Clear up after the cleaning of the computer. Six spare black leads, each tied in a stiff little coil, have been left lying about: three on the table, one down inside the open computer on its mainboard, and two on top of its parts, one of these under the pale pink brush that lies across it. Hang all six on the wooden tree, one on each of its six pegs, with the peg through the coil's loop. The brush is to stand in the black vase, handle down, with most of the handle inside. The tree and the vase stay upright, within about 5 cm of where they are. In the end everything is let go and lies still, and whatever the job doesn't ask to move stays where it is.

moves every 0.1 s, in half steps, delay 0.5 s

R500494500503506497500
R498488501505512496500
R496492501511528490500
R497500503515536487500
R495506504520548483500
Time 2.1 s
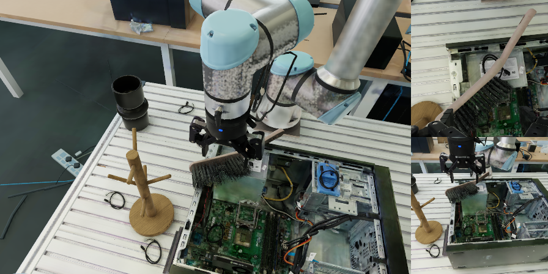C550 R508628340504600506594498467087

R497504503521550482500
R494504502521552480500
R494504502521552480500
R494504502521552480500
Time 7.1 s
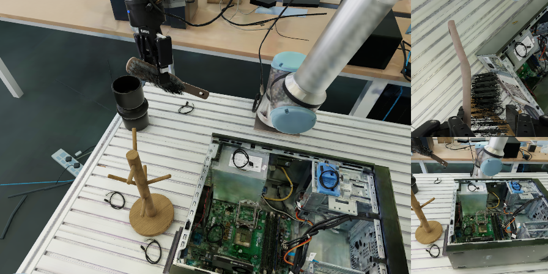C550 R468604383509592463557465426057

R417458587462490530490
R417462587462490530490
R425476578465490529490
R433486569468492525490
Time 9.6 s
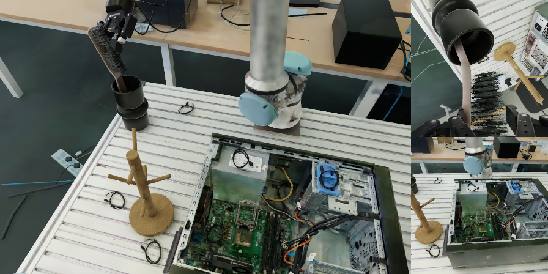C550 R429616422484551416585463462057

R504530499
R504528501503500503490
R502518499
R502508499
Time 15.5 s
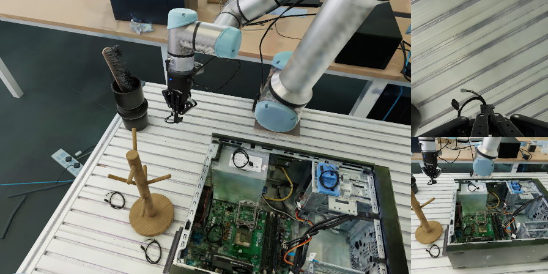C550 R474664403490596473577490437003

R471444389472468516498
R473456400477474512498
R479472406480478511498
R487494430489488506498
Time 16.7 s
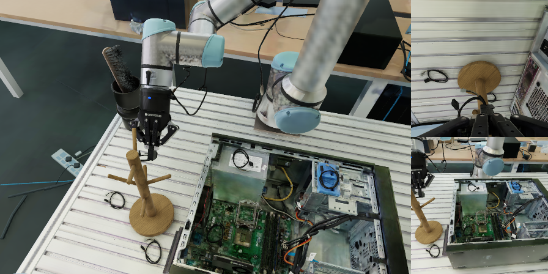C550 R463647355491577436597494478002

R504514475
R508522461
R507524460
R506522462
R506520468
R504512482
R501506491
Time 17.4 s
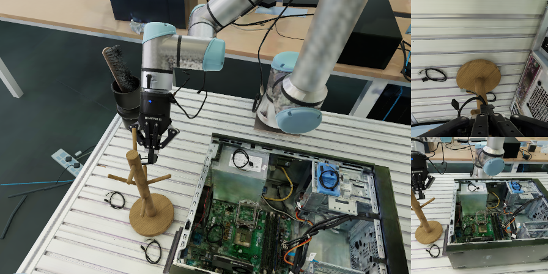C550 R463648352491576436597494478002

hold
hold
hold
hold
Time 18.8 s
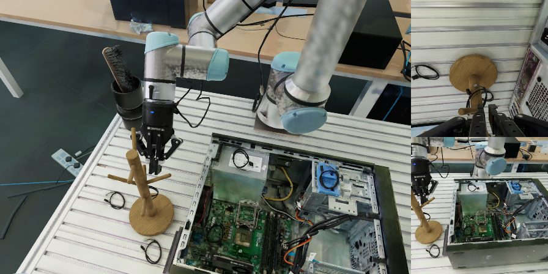C550 R465649347491577437597493477010

R593468452517546494507
R593478450518548496507
R588504447518550496507
R583520447518550496500
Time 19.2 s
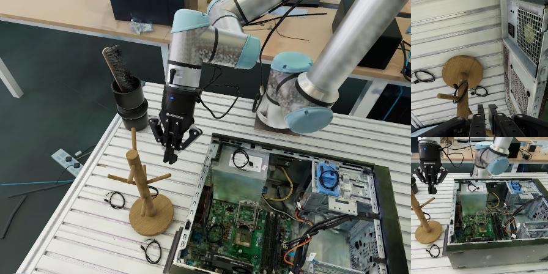C550 R477636346480582447590493456010

R569548449516550497500
R562560452516550497500
R541582459515552495500
R528592465515552495500
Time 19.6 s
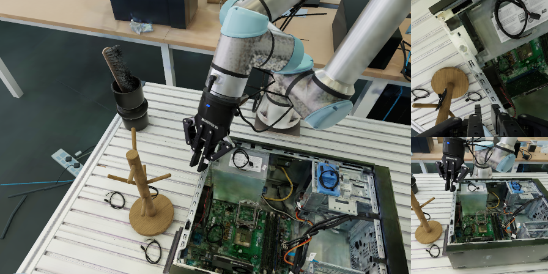C550 R494631337470588464573497431017

R506608481513550496500
R495612491512548498500
R484606501508536497500
R482598504504526499500
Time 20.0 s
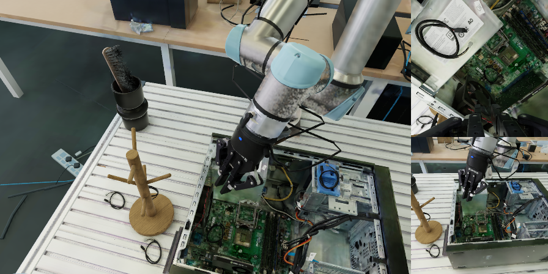C550 R507640328464592484548504412017

R485572505502512499500
R489556506502508499500
R494526502
R497512503
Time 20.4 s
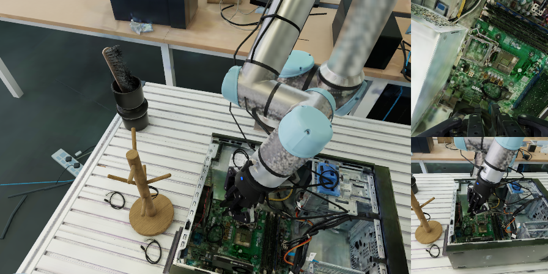C550 R508658324464593503519510402017

hold
hold
hold
hold
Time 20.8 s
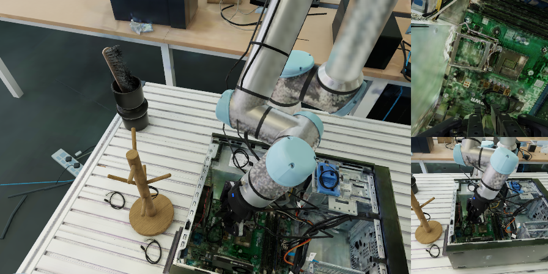C550 R506671325465593508510512401017

R499514503
R495528504500498500500
R492540503
R492540503
R496530501
R497520503
R498508501
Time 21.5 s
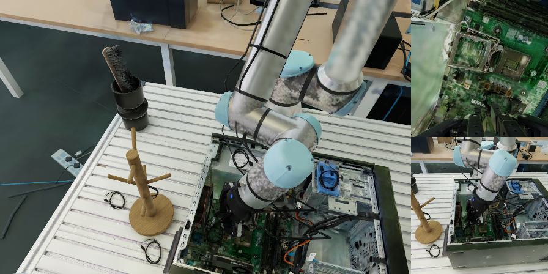C550 R505673325465593508510512401017

R498504501
R500502500
hold
R500502500500500500483
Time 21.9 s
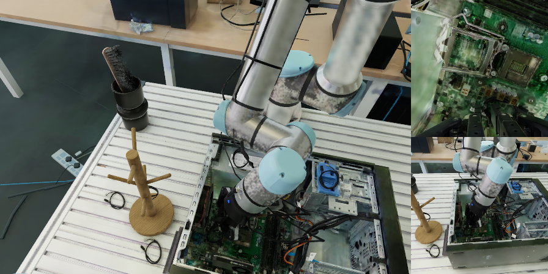C550 R504679326465593507511512401017

R500500500500500500483
R504482499500498500484
R508466497500498500495
R511438490501492496500
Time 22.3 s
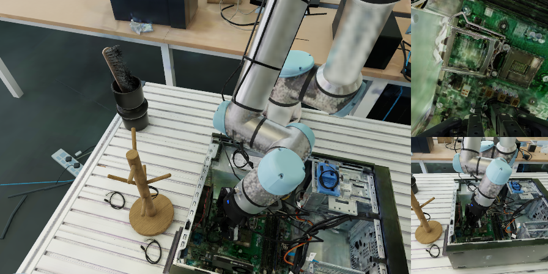C550 R504679326465593507511512401017

R513426483502488493500
R514410474502478489497
R513408470504474488497
R509402463506466481497
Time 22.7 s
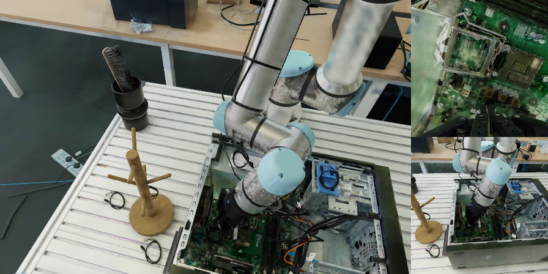C550 R504678326465593508511512401004

R501402460508462478497
R486402458507456477497
R476404461507456477498
R461412465508454474498
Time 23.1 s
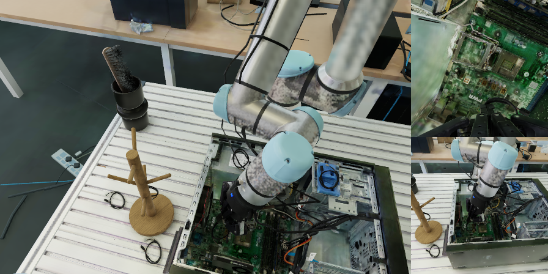C550 R507665323469595506521513403003

R451418466510454473498
R437436469512452473498
R428444469512454473498
R420458474512454473498
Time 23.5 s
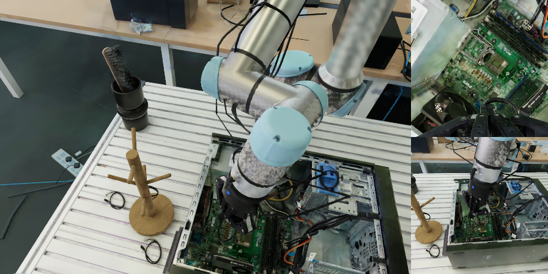C550 R506648316481598504545513412003

R415466478510454473498
R406480485510452473498
R404490490510454473498
R403510499511454471498
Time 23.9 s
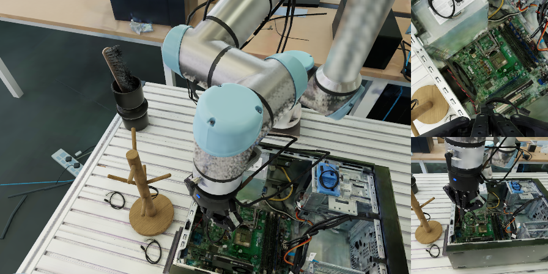C550 R497634309496600507571508430002

R407522506509454472498
R412544515509454472498
R420556519508454474498
R437568525509462476498
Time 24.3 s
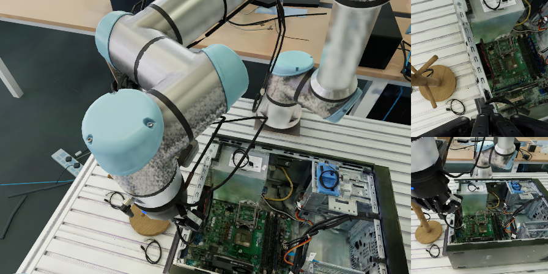C550 R481628306510598515589498454002

R451568529506468481498
R474556530504482488498
R487542525503490495498
R499522515
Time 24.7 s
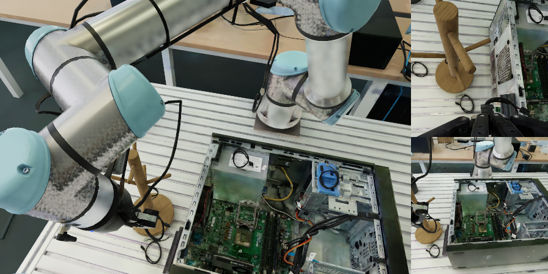C550 R464633307521594525597484480002

R499510509
hold
hold
hold
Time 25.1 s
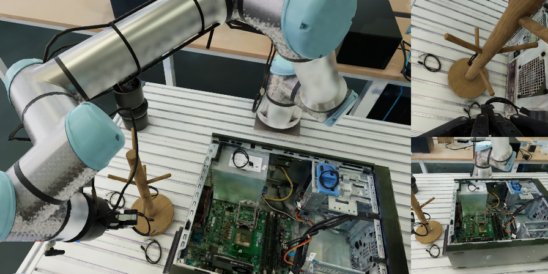C550 R457644312526591533596473497002

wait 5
R499506509
R496512520
R496520533
R495522535
R496522537
R494522538
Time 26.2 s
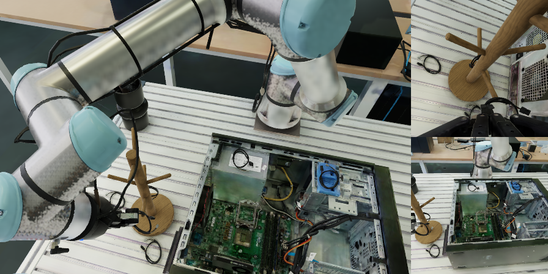C550 R456646313526591533596473497002

R497520535
R497518528
R499508515
R498502507
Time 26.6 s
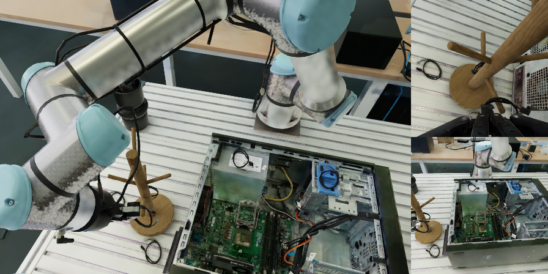C550 R456649319526591533596473497002

hold
hold
hold
hold
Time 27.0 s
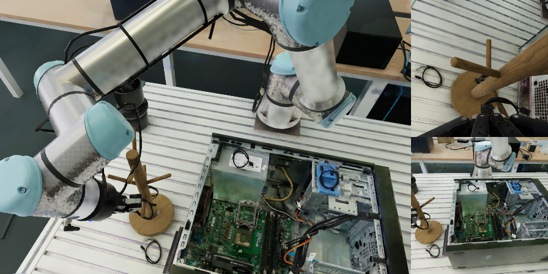C550 R455653325526591533596473497002

hold
hold
hold
R500500500500500500514
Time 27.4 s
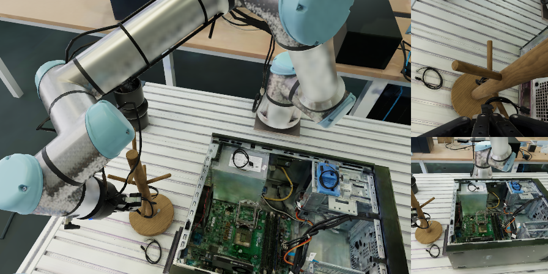C550 R455653325526591533596473497000

R500500500500500500511
R492482494497500499510
R483466487
R458464487491500497500
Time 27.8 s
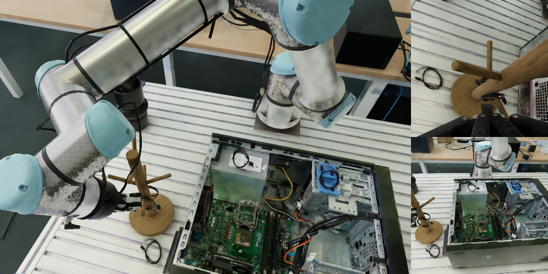C550 R455653325526591533596473497000

R440478491486500496500
R410508507473502494500
R393528515466502493500
R391544539456502496500
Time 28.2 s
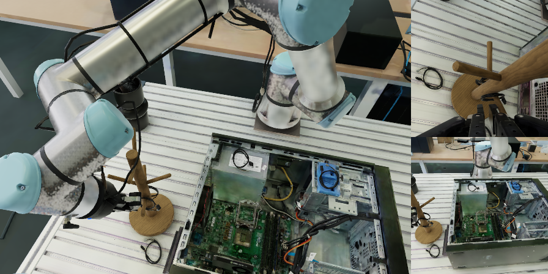C550 R454651325526591533596473497011

R401544552451500500500
R443552574448502509510
R474556578449502517510
R528562571455504528509
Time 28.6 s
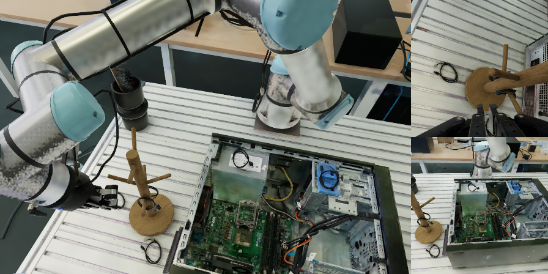C550 R442648324528593522596471500011

R555562557458504533500
R571566535468506532500
R562570521477506527500
R537564502488504515500
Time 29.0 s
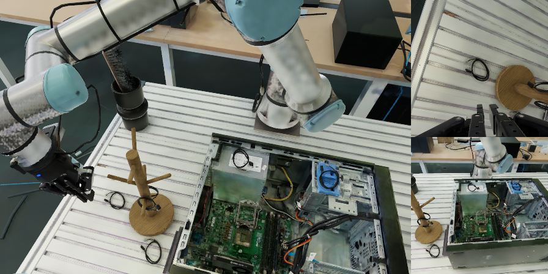C550 R427656334527596493596474508017

R520552497494502506500
R503528495
R506516498
R502504499
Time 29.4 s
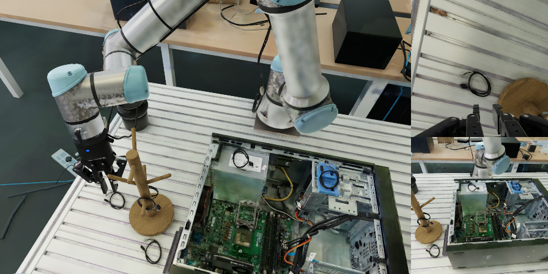C550 R435668344508595469599495509021

R502504499
R502504499
R502504499
hold
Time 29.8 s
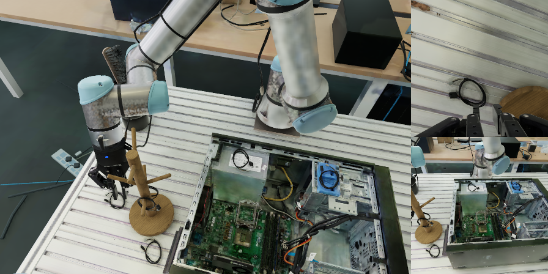C550 R439676344503594466600500508021

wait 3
R501514497
R501528497500498500500
R503538497
R501536497
R501526496
R501518496
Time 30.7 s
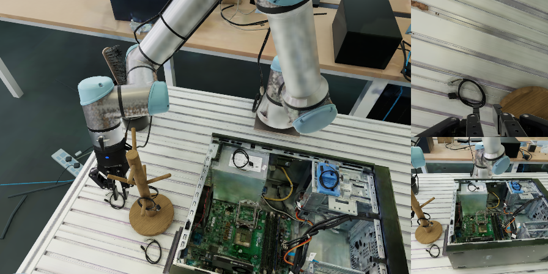C550 R439676344503594465600500508021

R501508497
R502504499
hold
hold
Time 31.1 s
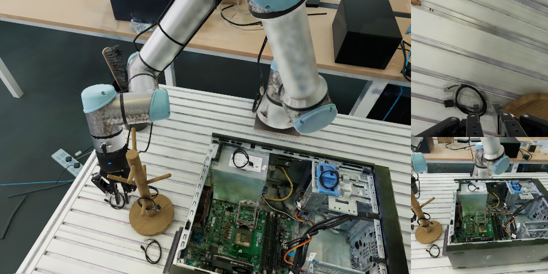C550 R439682343503594465600500509021

hold
hold
R499498498500498500479
R500498500500498500479
